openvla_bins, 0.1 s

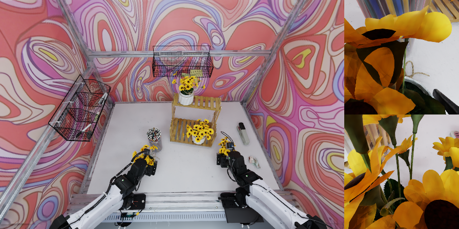R 327 249 867, 1 -22 98, 100 -4 -2, 87. L -138 279 848, 26 -20 95, 95 26 -20, 86. Camera 897, 0 -63 -77

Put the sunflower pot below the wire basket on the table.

128 130 131 129 128 128 217 128 130 130 129 128 128 218
